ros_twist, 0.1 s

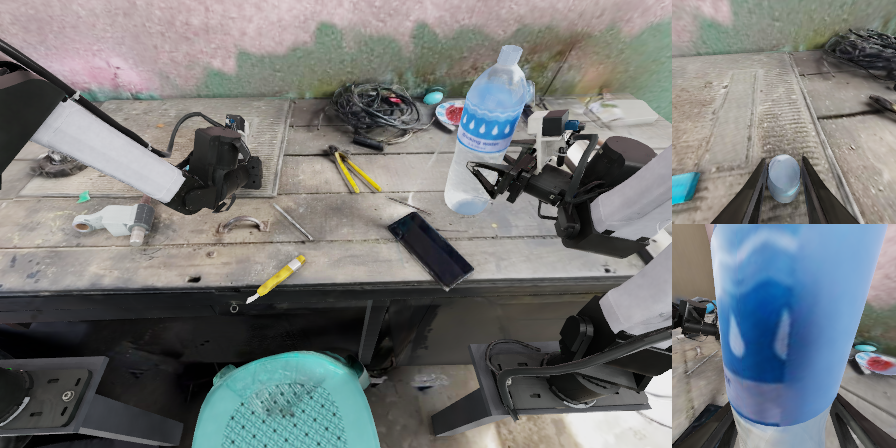R 351 -349 137, 73 69 -2, 69 -73 0, 77. L 474 122 29, 89 -15 -43, -16 -99 0, 33. Camera -95 -56 483, 64 -3 -77, -3 -100 1

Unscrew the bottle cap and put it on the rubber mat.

right_twist: {linear: {x: 0.000, y: 0.000, z: 0.000}, angular: {x: 0.00, y: 0.00, z: 0.00}}
right_gripper: {position: 0.067}
left_twist: {linear: {x: 0.000, y: 0.000, z: 0.000}, angular: {x: 0.00, y: 0.00, z: 0.00}}
left_gripper: {position: 0.022}
